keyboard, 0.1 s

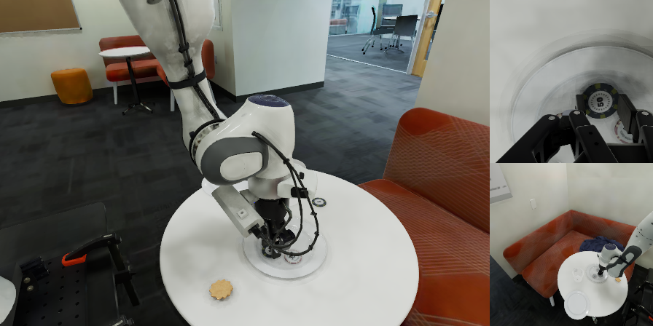R 36 489 446, 0 100 0, -47 0 88, 39. Camera 509, -2 51 86, 100 5 0

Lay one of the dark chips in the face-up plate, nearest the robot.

> x19
